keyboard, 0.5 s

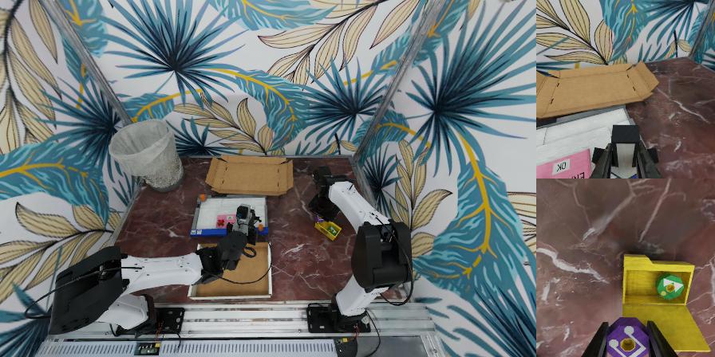R 225 708 375, 13 99 10, 76 -3 -65, 34. L -56 638 334, 29 25 92, 96 0 -30, 20. Camera 798, 1 78 62, 100 -1 0

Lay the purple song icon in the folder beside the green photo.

R> d16 f24 s5 x5 L> x5
